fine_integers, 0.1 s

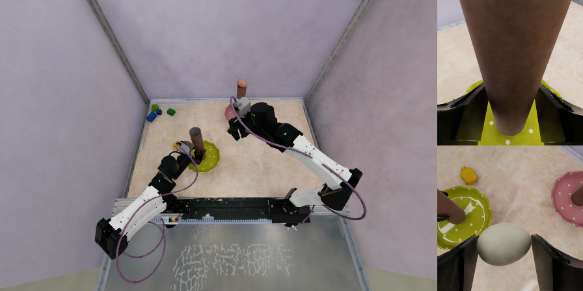R 280 -21 342, 63 64 -44, 71 -70 0, 58. L 241 143 222, 82 -57 -2, -57 -82 0, 49. Camera -167 25 965, 49 3 -87, 1 -100 -3
28015,-2067,34216,-21809,-9151,-13608,5847,24098,14297,22171,19016,-5844,18572,4937

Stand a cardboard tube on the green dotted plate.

28035,-2061,34219,-21808,-9170,-13591,5171,24394,14087,21165,18991,-5846,18592,4229
